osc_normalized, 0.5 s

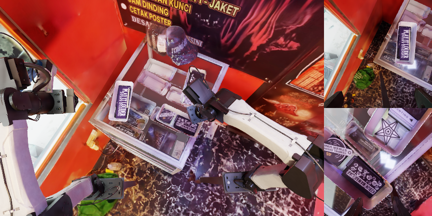R 265 -106 119, 23 6 -97, 28 -96 1, 42. L 272 349 294, 43 -2 -90, -2 -100 1, 92. Camera 26 38 847, 35 -1 -94, -5 -100 -1

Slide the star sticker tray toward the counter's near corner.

[0.159, 0.063, -0.037, -0.116, -0.074, 0.537, 0.09, 0.000, 0.000, 0.000, 0.000, 0.000, 0.000, -1.00]
